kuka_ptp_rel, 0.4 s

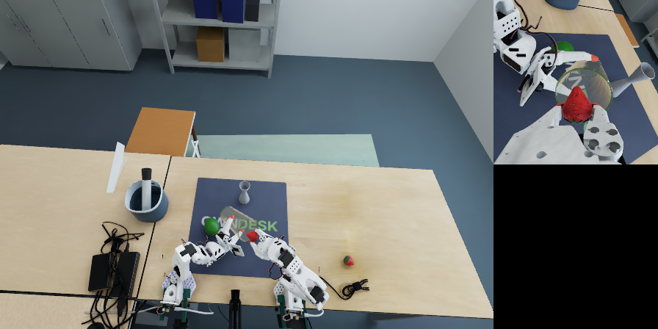R joints -53 -64 36 65 -58, 126 -55 145, 51 55 -67, 86 -31 40, 30. L joints 46 14 64 -77 35, 180 -6 70, 65 -76 -6, -43 -31 -85, 71. Camera -138 -23 971, 55 0 -83, 5 -100 3

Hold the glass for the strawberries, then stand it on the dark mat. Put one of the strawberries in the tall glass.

R: PTP_REL {A1 0.16, A2 5.45, A3 1.44, A4 -6.82, A5 -0.01}
R: GRIP(0.0)
L: PTP_REL {A1 -0.08, A2 0.75, A3 -0.09, A4 -0.69, A5 0.00}
L: GRIP(29.6)
